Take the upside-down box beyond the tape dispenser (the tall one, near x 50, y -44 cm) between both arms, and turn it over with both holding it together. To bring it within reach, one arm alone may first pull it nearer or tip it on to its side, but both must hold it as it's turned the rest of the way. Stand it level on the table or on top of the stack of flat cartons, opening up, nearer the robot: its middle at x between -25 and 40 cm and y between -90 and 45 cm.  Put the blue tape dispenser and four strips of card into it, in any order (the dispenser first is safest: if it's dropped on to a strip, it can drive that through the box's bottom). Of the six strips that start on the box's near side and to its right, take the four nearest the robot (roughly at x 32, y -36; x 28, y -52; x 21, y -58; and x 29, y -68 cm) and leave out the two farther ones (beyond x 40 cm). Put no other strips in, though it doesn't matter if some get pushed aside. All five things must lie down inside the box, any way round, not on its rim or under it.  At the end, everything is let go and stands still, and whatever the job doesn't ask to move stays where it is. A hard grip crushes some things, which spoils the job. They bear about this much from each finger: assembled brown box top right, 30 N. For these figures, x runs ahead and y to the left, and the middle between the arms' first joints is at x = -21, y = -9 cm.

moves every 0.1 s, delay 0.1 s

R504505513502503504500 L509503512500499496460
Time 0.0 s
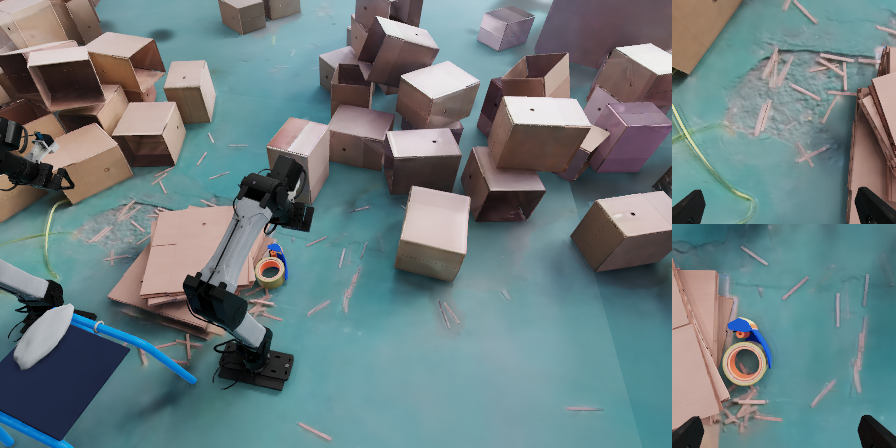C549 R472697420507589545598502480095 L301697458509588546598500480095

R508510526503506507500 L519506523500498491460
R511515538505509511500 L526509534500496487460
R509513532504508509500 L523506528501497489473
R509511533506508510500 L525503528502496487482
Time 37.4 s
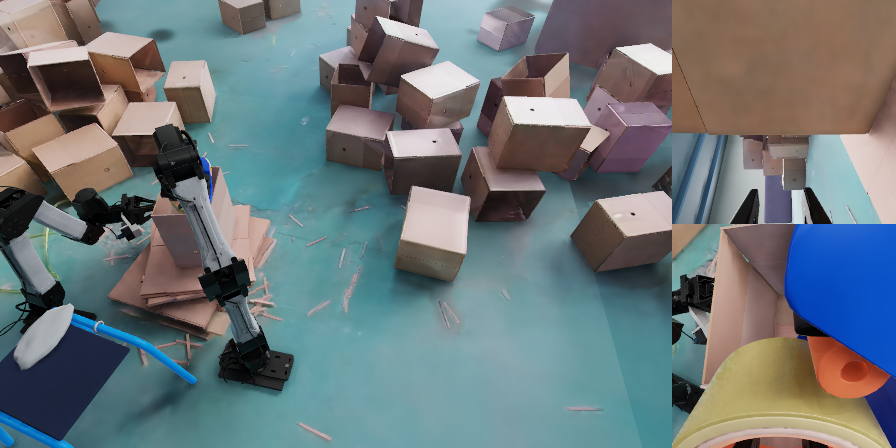C549 R409676424471582549596527511027 L363728465597500523500600500028

R474490539507501505525
R479492531506501504525
R484498524504501503525
R489497519505501503525
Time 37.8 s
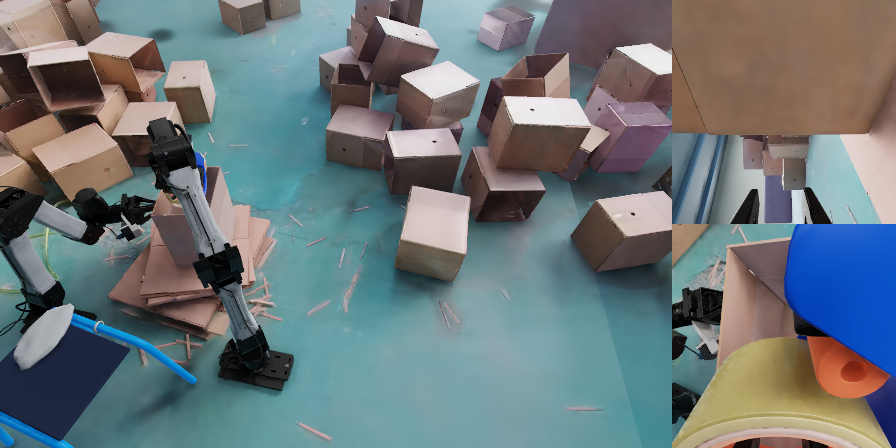C549 R403679432471584547596528509027 L363728465597500523500600500028

R490496519505501503525
R489497520505500502525
R490496519505500502525
R491496516505500502525
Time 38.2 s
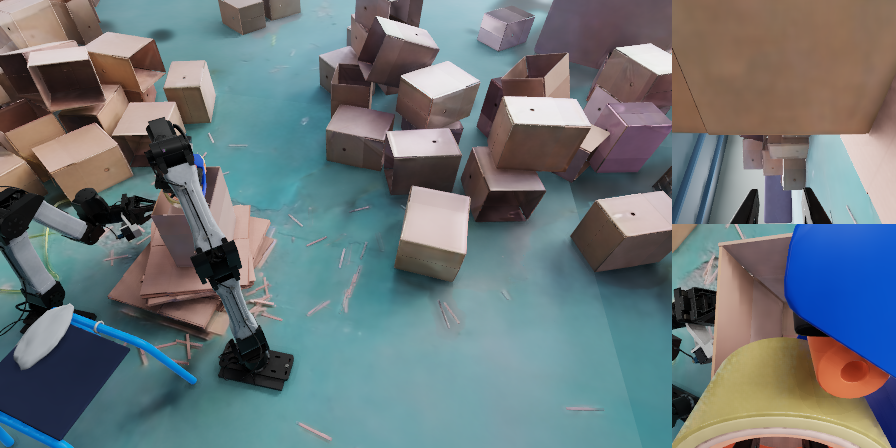C549 R401682435472585544596527508027 L363728465597500523500600500028

R494494512505500503525
R495493510505500503525
R494495510505500502525
R494498511504500502525
R494501512503500501525
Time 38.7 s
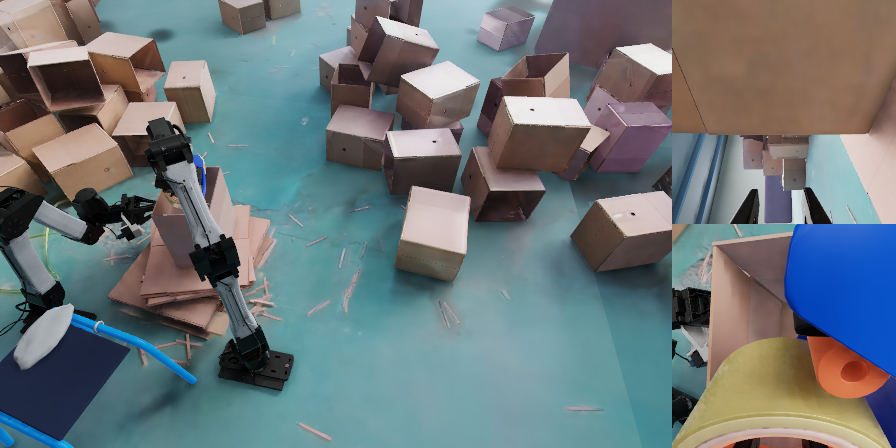C549 R400684437473587542596526507027 L363728465597500523500600500028

R494499512504500502525
R494496512505500502525
R495493511506500503525
R495490511507500503525
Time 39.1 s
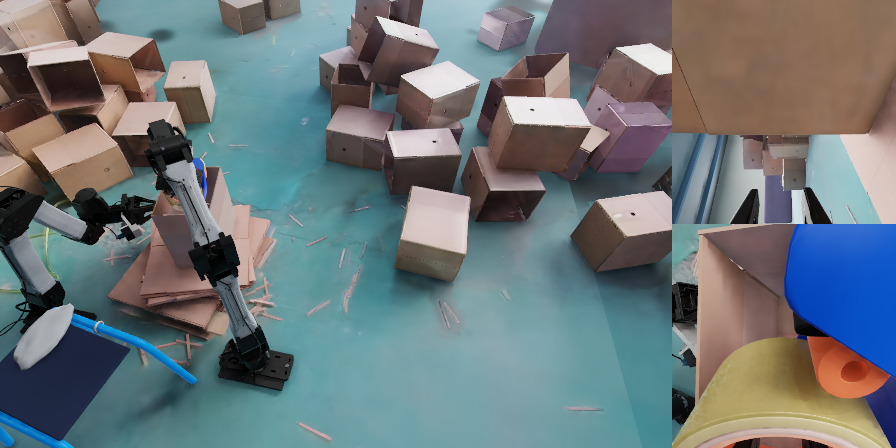C549 R400687437475588540597525506027 L363728465597500523500600500028

R495489511507500503525
R495489511507500504525
R495490510506500503525
R496491508505500503525
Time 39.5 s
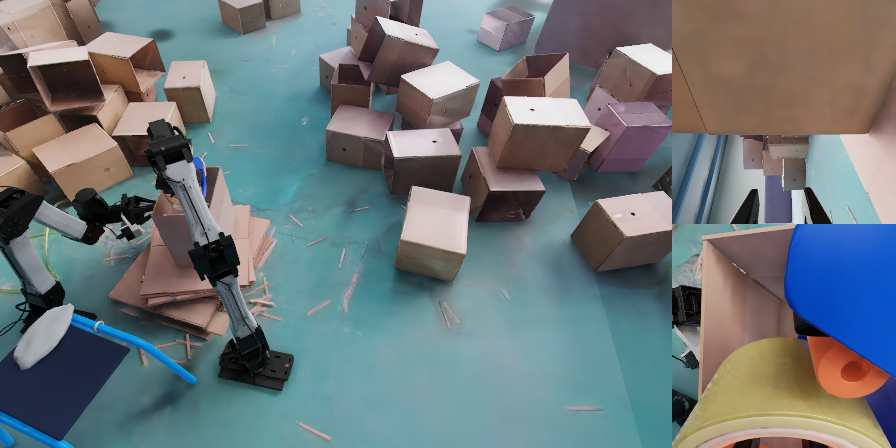C549 R399686439473587542596526507027 L363728465597500523500600500028

R498493505504500502525
R499495503502500501525
R500497501501500501525
R501498500500500500525
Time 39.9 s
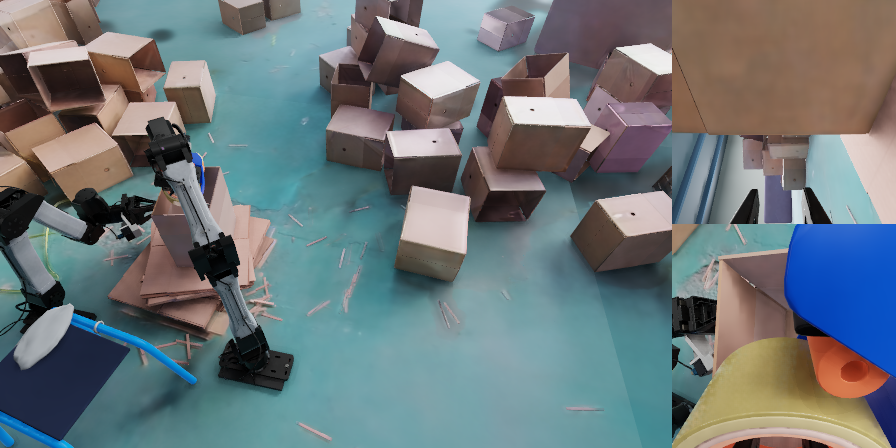C549 R398684440472585545596527508027 L363728465597500523500600500028

R501501499499500499525
R501502499499500499525
R502503498499500499525
R502504497498500499525
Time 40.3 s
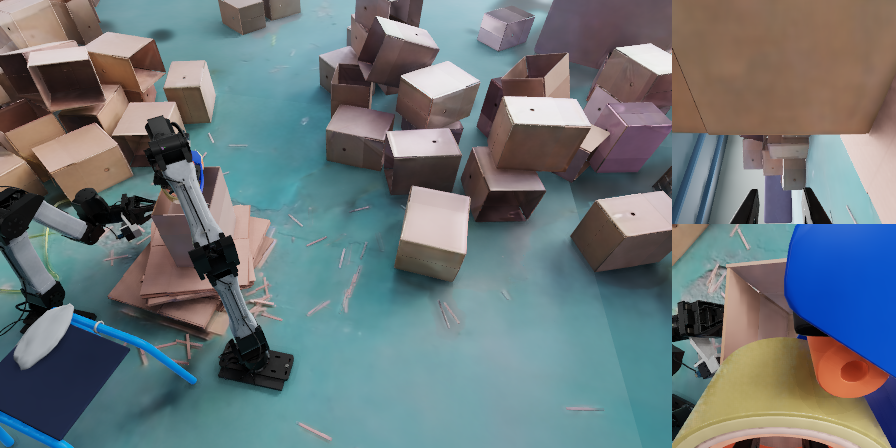C549 R398683441471584546596528508027 L363728465597500523500600500028

R502504497498500499525
R502501498499500499525
R501501498500500500525
R501500499500500500525
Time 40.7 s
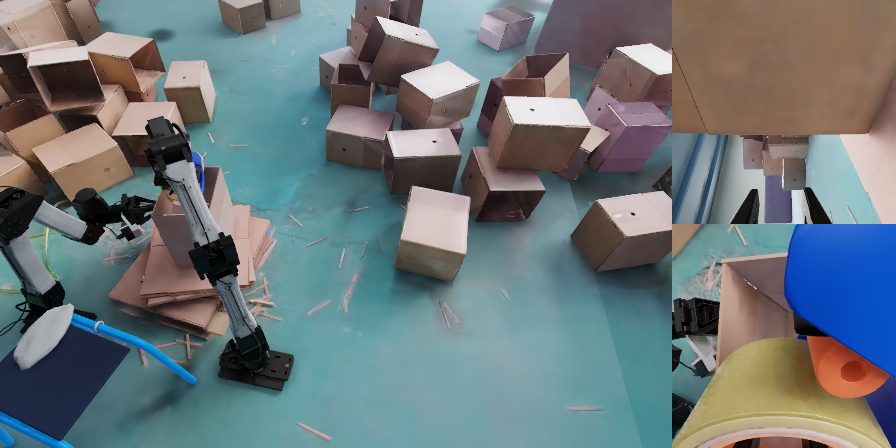C549 R398684440472585545596527508027 L363728465597500523500600500028

R501499499500500500525
R501494500502500501525
R500494500502500501525
R500495500502500501525
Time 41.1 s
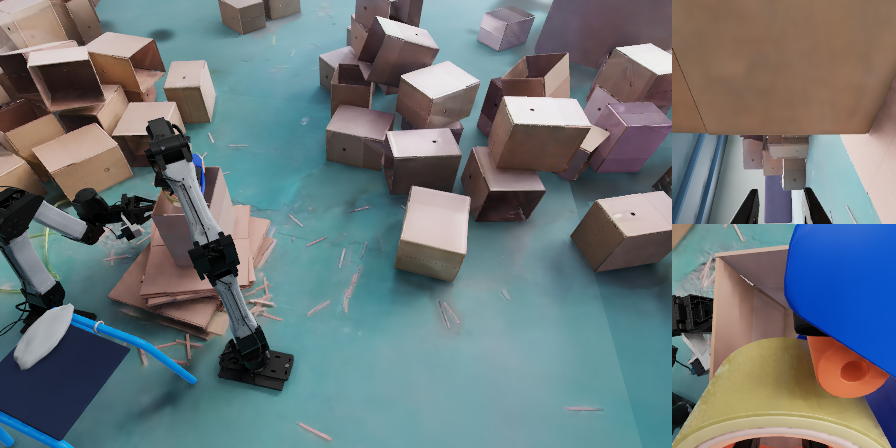C549 R398685440473586543596527508027 L363728465597500523500600500028

R500496500502500501525
R501496500501500501525
R500507500498500499525
R498519500494500497525
R497531498490499495525
R498538497487499494525
R497540497486499494525
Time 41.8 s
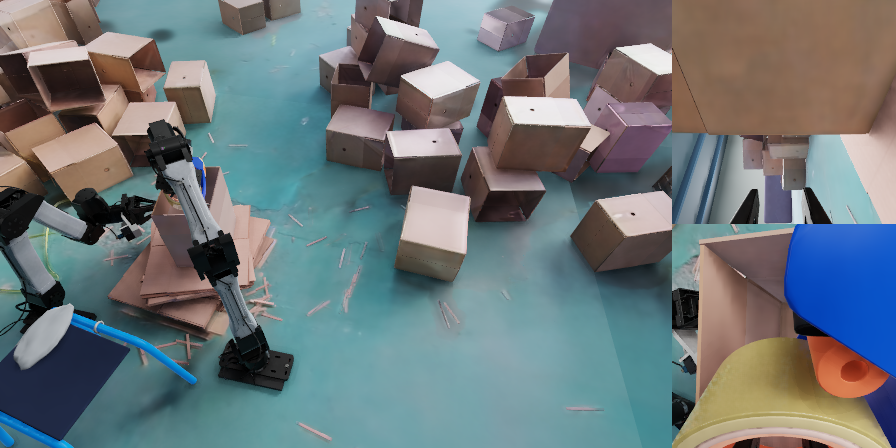C549 R399690440475588539597525506027 L363728465597500523500600500028

R495541498486499494525
R493545500486499494525
R492550503485499493525
R492552502485500493525
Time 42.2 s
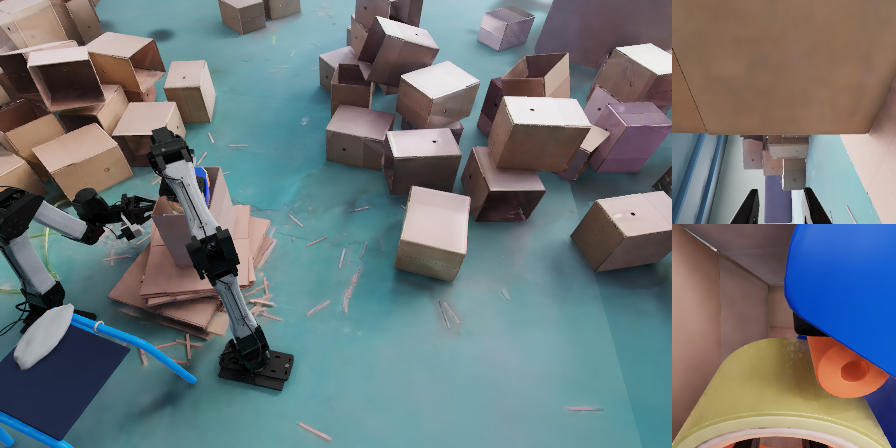C549 R399698439480593531598520504027 L363728465597500523500600500028

R493550500486500493525
R496549495486500493525
R498547492486501493525
R500547490486501493525
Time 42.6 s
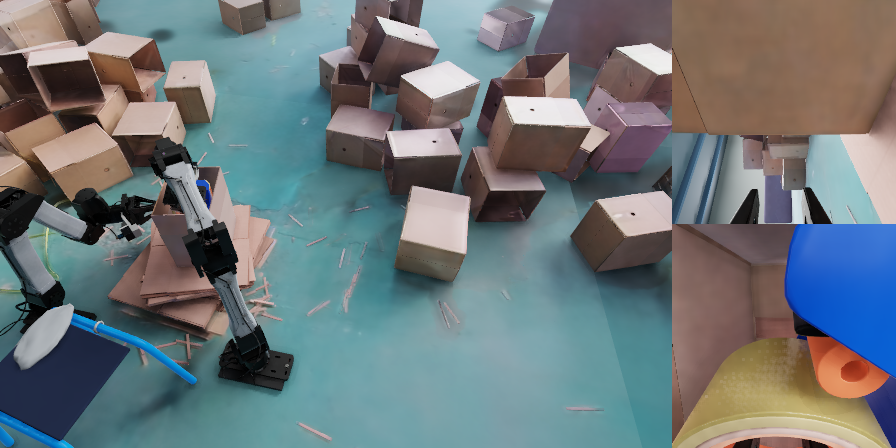C549 R398710439485597520599514503027 L363728465597500523500600500028

R502548489486501492525
R505548492487500493525
R507547495489499494525
R507547498491498496525
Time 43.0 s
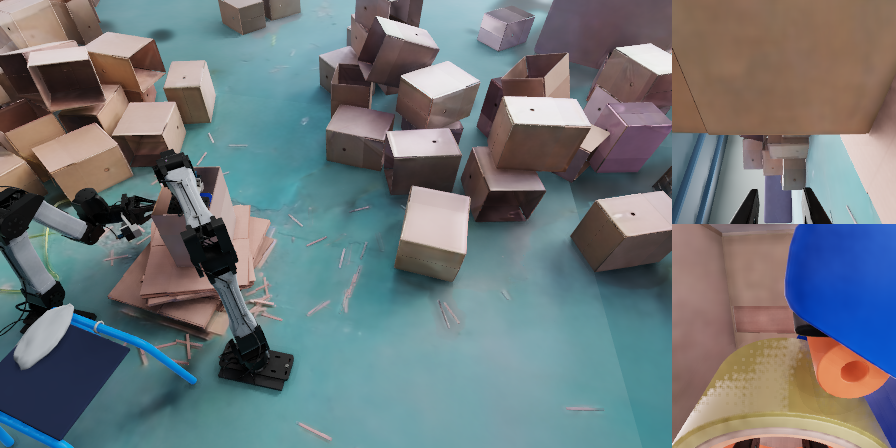C549 R399721437490599511600510501027 L363728465597500523500600500028

R506546499492497498525
R505534499494497499525
R503529499495497499525
R502526497495497499525
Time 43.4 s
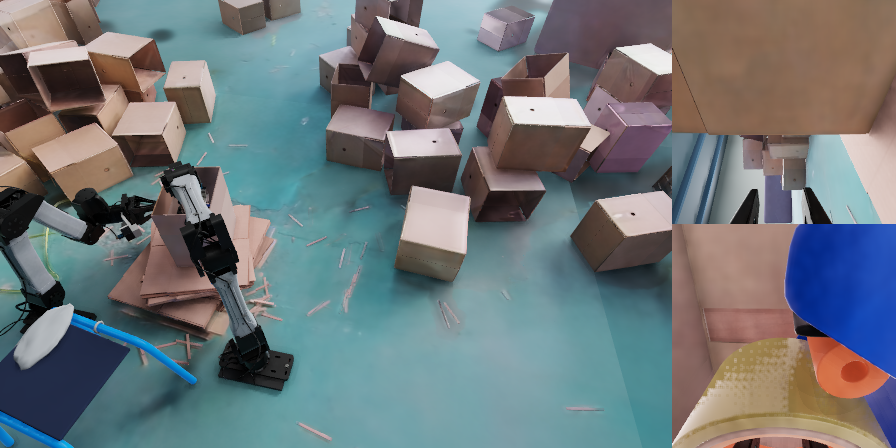C549 R401732438492599507600508503027 L363728465597500523500600500028

R502528495494497499525
R503523493494498498525
R503521493494499498525
R504520493494499498525
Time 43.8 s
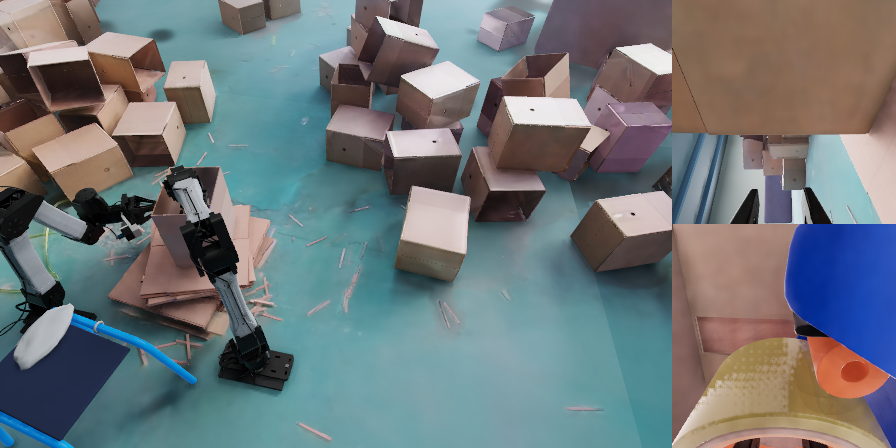C549 R400736438492599508600508504027 L363728465597500523500600500028

R504522492493499498525
R505522491493499497525
R504522491493499497525
R505523491493499497525
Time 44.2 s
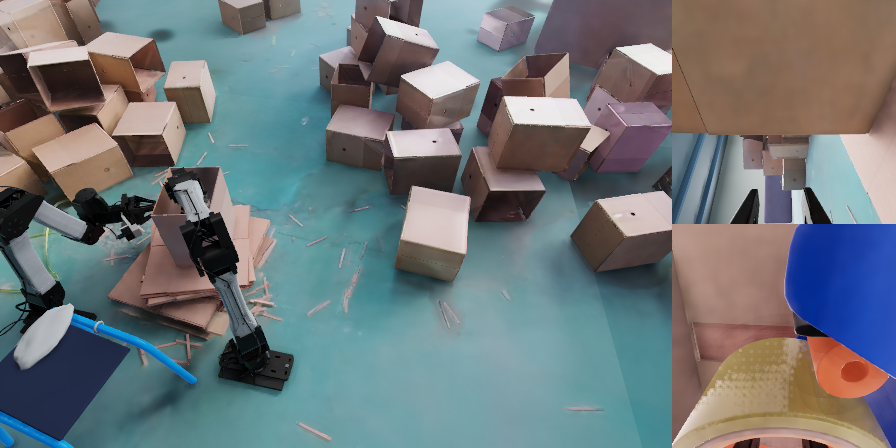C549 R400738439491599508600508505027 L363728465597500523500600500028

R504523490493499497525
R504520490493499497525
R504517490493499497525
R504515490493499497479
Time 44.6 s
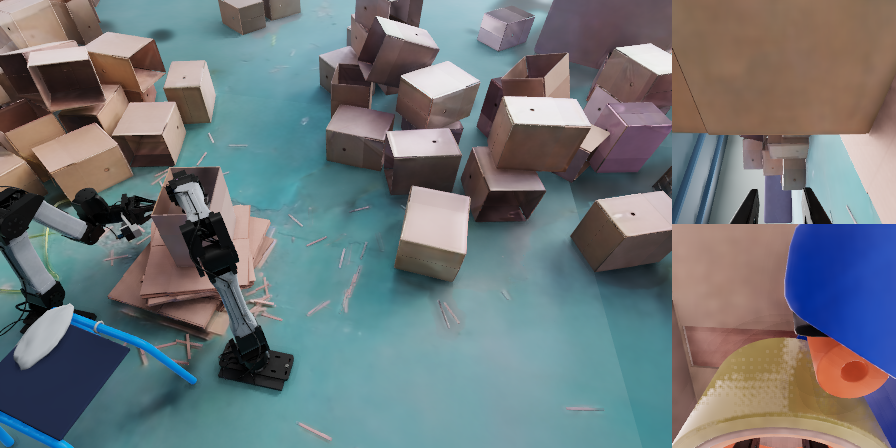C549 R400741439491599508600508505027 L363728465597500523500600500028

R505515490492499497479
R505515489492499497484
R505515489492499497500
R505513489493499497500
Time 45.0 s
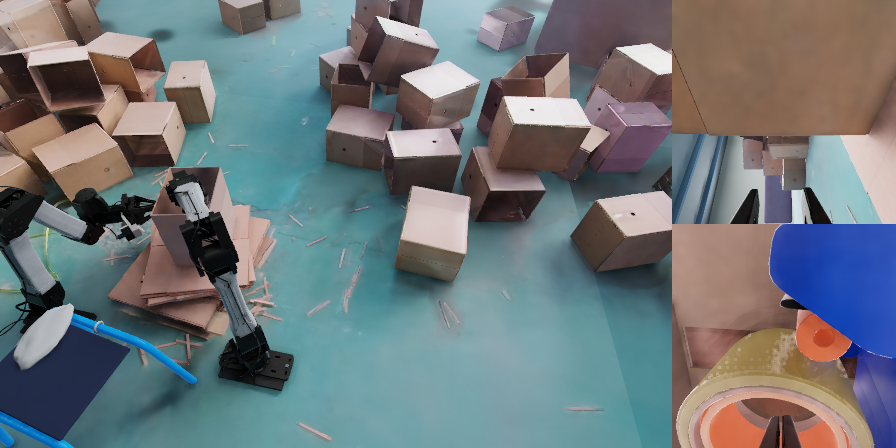C549 R400742439492599507600508506004 L363728465597500523500600500028

R500500500500500500500
R500500500500500500500
hold
hold
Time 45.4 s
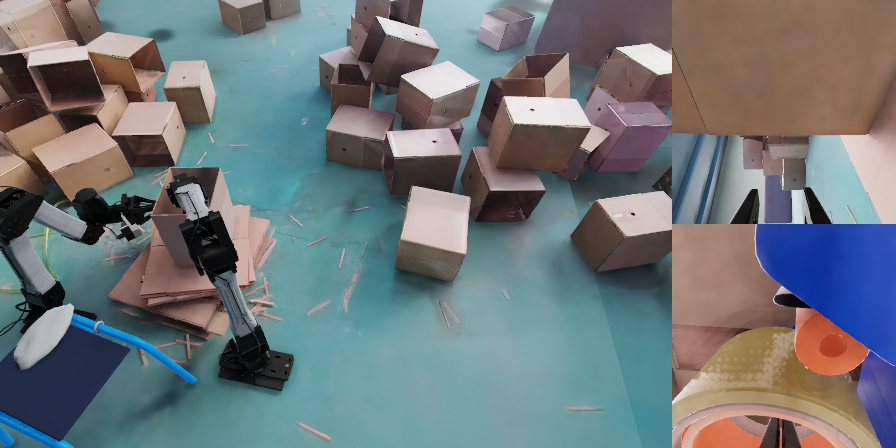C549 R400743438493600505600507506004 L363728465597500523500600500028

hold
R497480500500502503500
R494462499499505506500
R489441501503506510500
R485430502508507512500
R486428504512506513500
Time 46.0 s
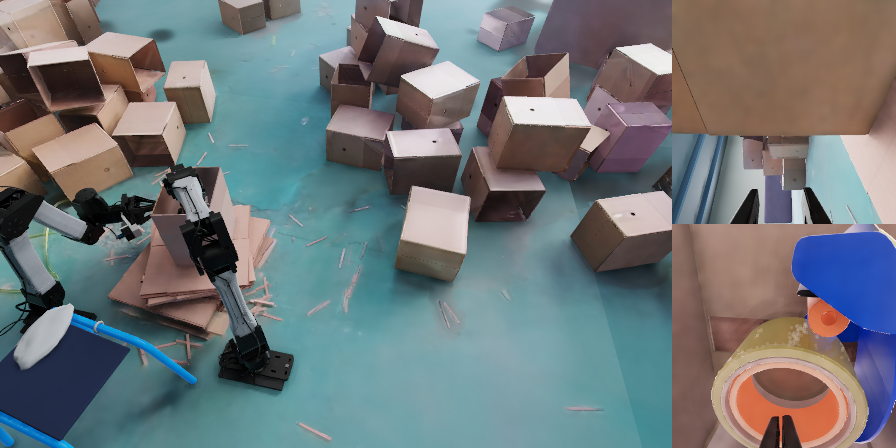C549 R398733439487599507599512505004 L363728465597500523500600500028

R488424506516504514500
R491417507521503515500
R493412507524502515500
R496410504525501515500
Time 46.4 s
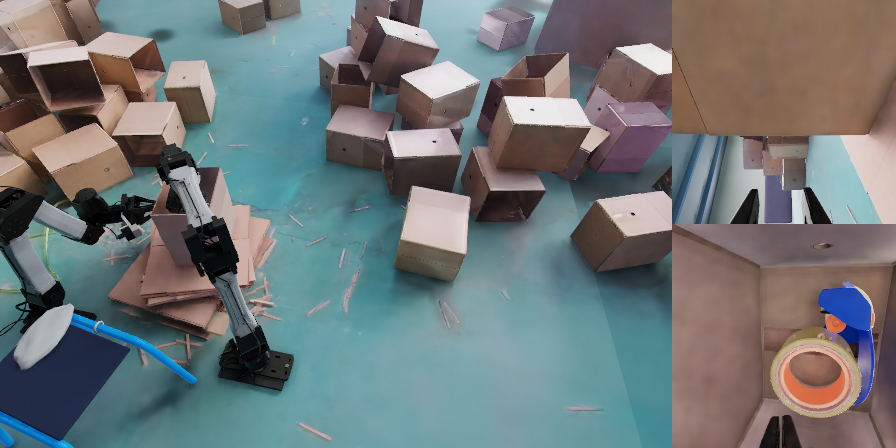C549 R395714443477595522597523504004 L363728465597500523500600500028

R498410502525501515500
R507415496525501513500
R515419492524502511500
R527441497519501505532
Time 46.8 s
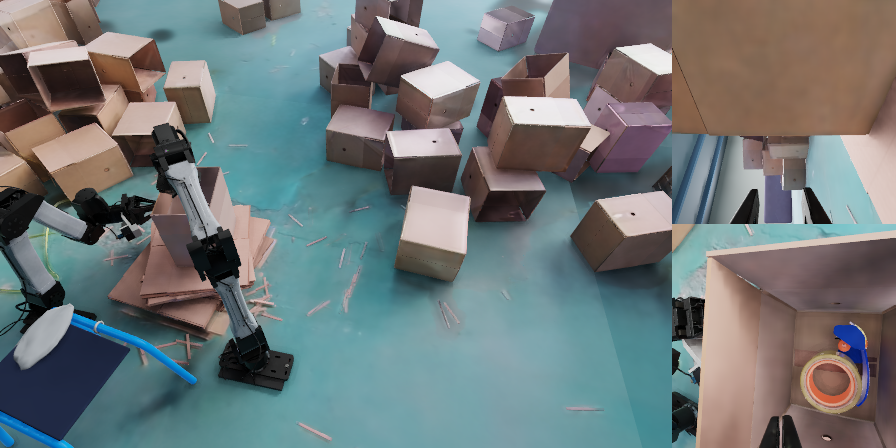C549 R394691444466584542594533510004 L363728465597500523500600500028

R537459506515500501532
R544478513510499497518
R531487509507498497500
R526491509506495497500
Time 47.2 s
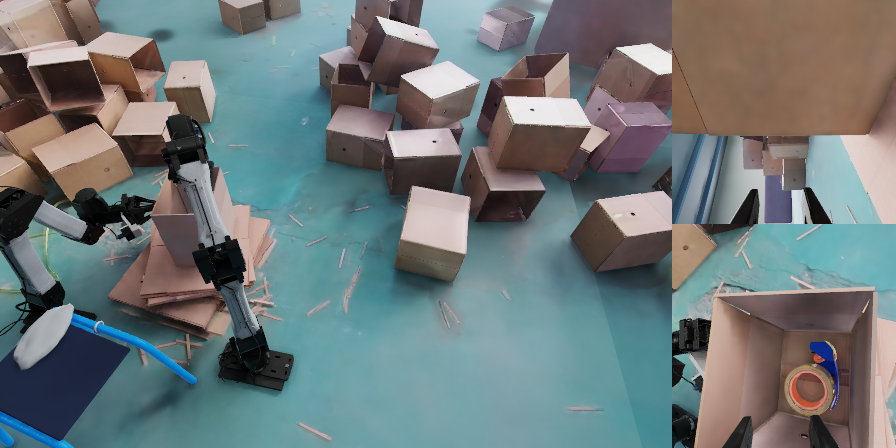C549 R407682446468579552594531510036 L363728465597500523500600500028

R526494511505494497500
R532497514505494497500
R525496513505495498500
R521501514504494497500
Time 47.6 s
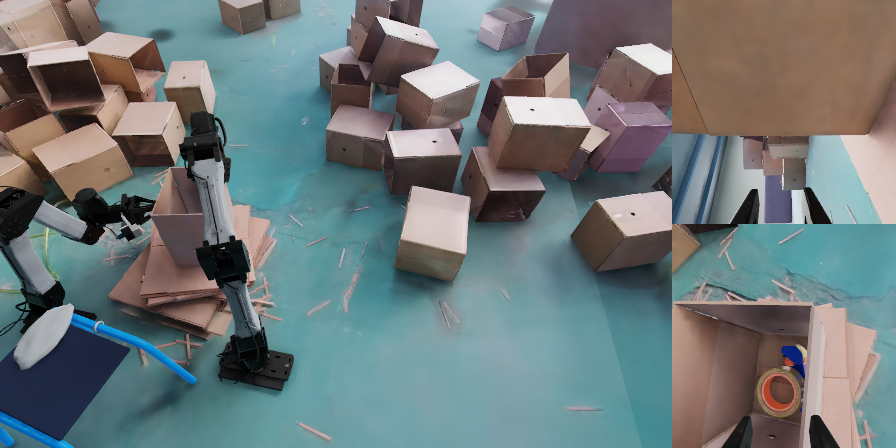C549 R418683449471580552595527512036 L363728465597500523500600500028

R521507515502492496500
R527513519501492496500
R522509516502494497500
R520509515502493497500
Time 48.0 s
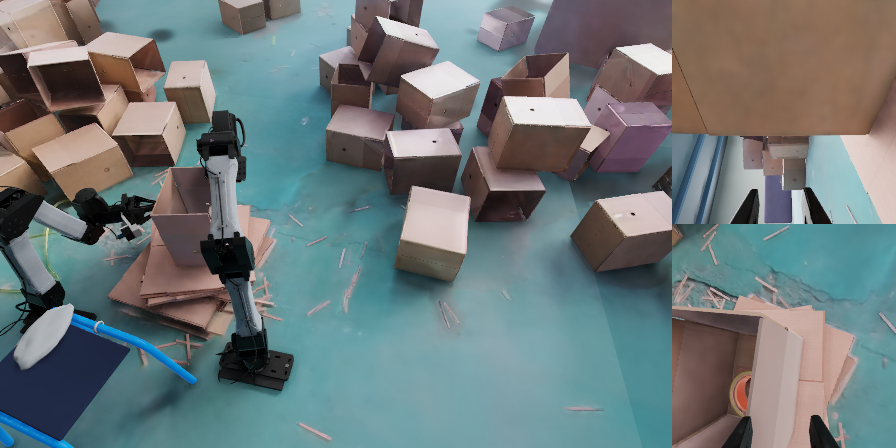C549 R427687454472583549596523515036 L363728465597500523500600500028

R519512515502492497500
R522518519500491496500
R519515517500494497500
R517517517500493497500
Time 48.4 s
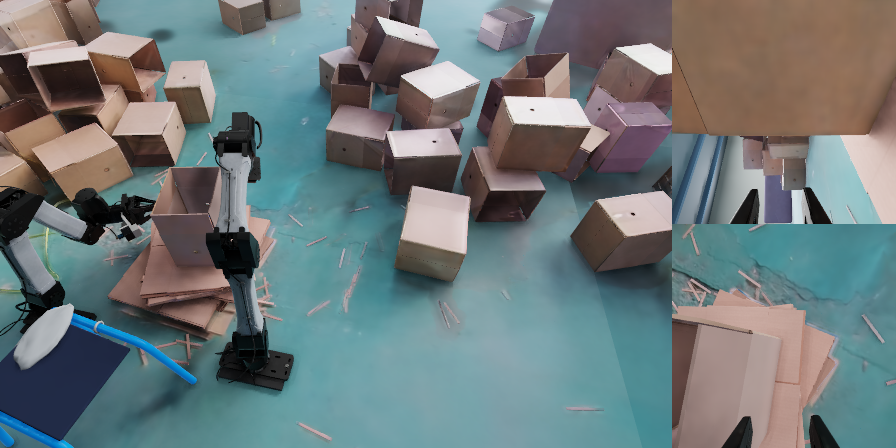C549 R435693458474585545596520519036 L363728465597500523500600500028

R516516517502492497500
R520518519502491497500
R517515517502493497500
R515520519502492497500
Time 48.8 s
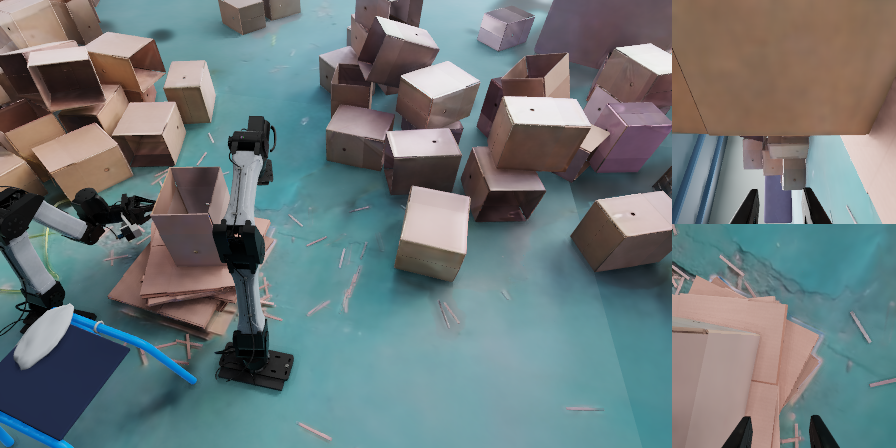C549 R442701461475588540596517523036 L363728465597500523500600500028

R515521520502491497500
R519524522502491497500
R516518520503493498500
R515520521503493498500
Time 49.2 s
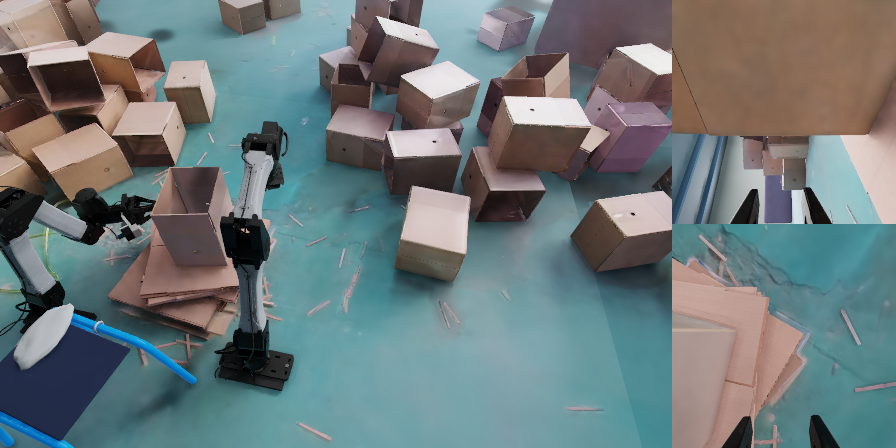C549 R448710465476591534595514529036 L363728465597500523500600500028

R514520520503491497500
R517527522502490497500
R514522519502493498500
R515521520503493497500
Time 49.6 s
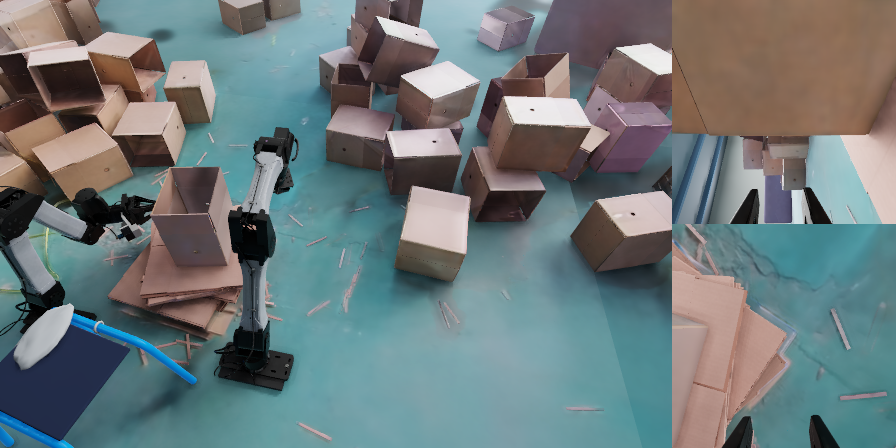C549 R455722469476593528593513535036 L363728465597500523500600500028

R515519520505492497500
R518525522504491496500
R515521519503493497500
R515525519502492496500
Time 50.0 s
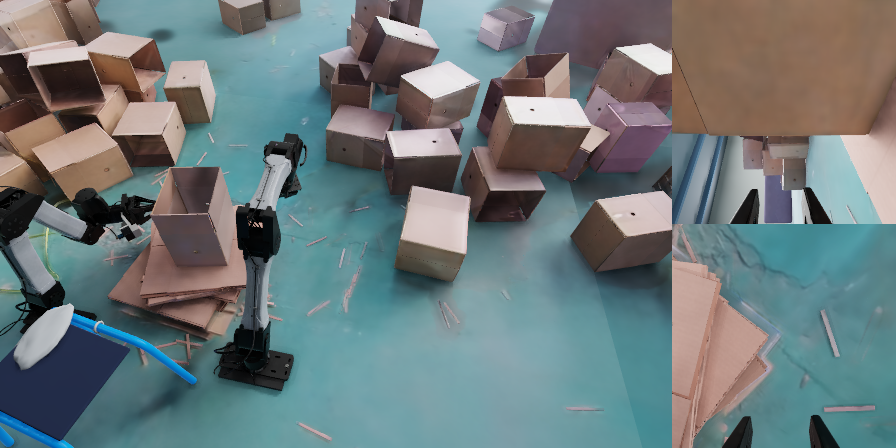C549 R458728472476594526591511541036 L363728465597500523500600500028

R515524520504491496500
R518526522505490495500
R515519519504493496500
R515523518504492495500
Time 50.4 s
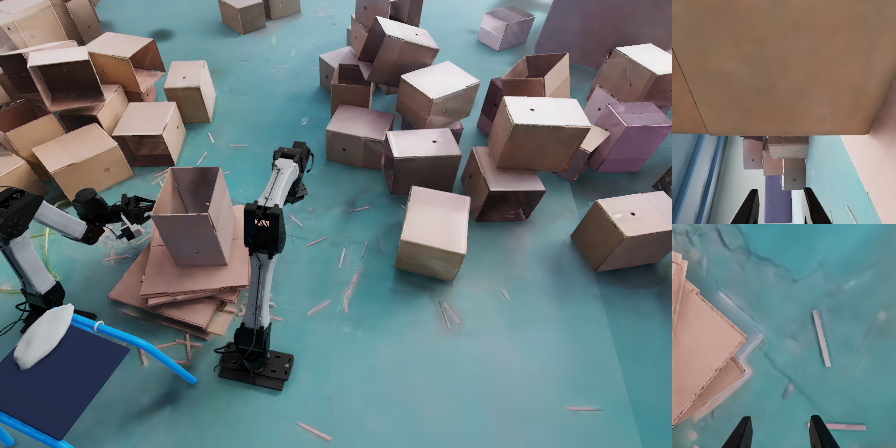C549 R463739475477595522587510548036 L363728465597500523500600500028

R514525519504490494500
R514527519504490494500
R513525517503491495500
R510522515503491495500
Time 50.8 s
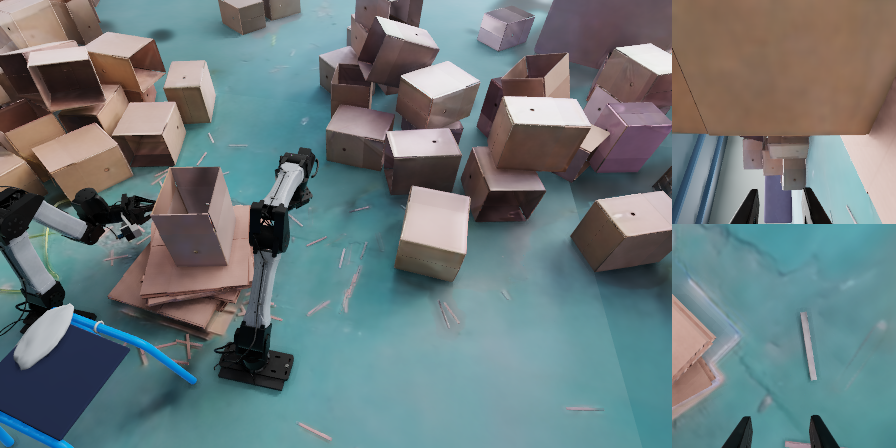C549 R466749479478596519583508555036 L363728465597500523500600500028

R507515514504491496500
R505510513504492496500
R504509513504493496500
R503508511503494497500
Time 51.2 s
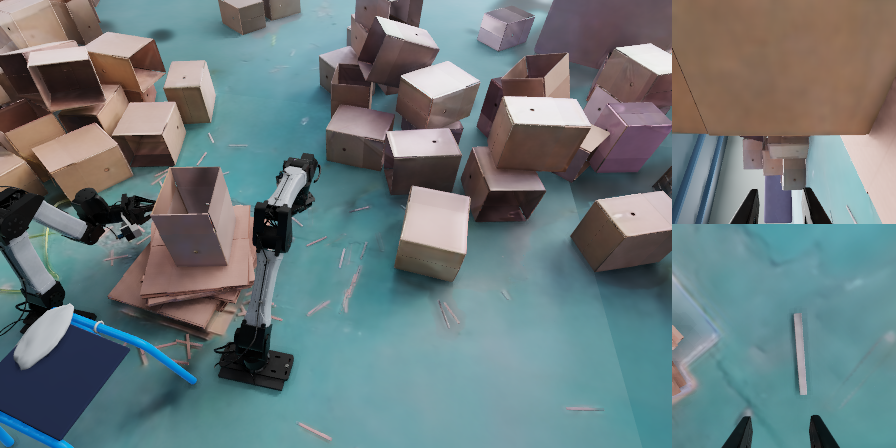C549 R468756481480596517578505562036 L363728465597500523500600500028

R502507510503495497500
R501506510503495497500
R501506509503496497500
R501506509502496498500
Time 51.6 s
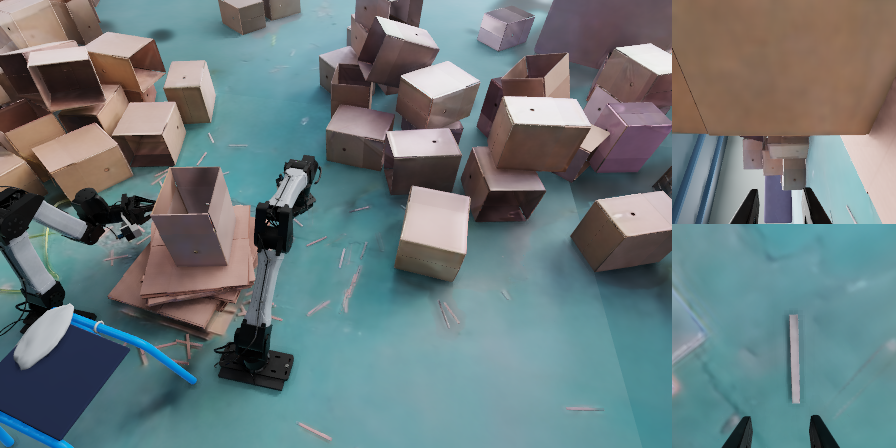C549 R468758481481597516576504565036 L363728465597500523500600500028

R501505509502497498500
R500503507502498499500
R500501505
R499498504
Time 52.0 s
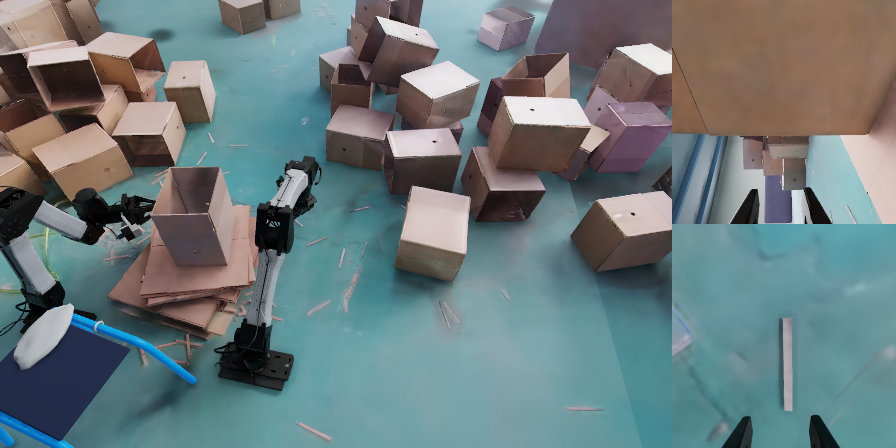C549 R469760482482597516574503567036 L363728465597500523500600500028

R499499504
R499499504
R499499504
R499499504
R499499504
R499499503
R499499503
R499500501
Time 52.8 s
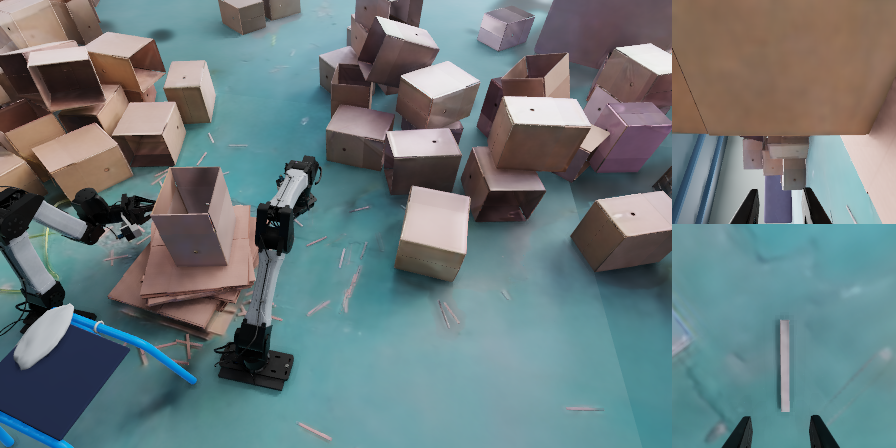C549 R469760483482597517574502567036 L363728465597500523500600500028

hold
hold
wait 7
R499503499
R499506499
